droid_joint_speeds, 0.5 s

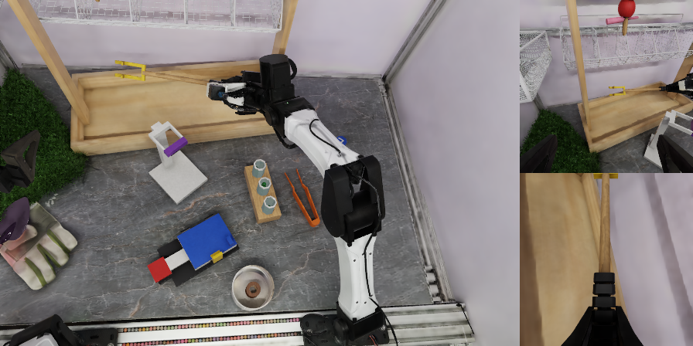R joints 19 132 108 -7 -27 -69, 585 -36 155, 60 66 -45, 68 -12 72, 20. L joints 25 53 53 -11 39 8, 326 333 346, 95 -25 -17, -25 -97 -1, 90. Camera 5 -6 865, 42 -13 -90, -6 -99 11

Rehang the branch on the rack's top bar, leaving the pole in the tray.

[-0.01, 0.55, 0.78, -0.30, -0.03, -0.08, 1.00, 0.00, 0.00, 0.00, 0.00, 0.00, 0.00, 0.00]
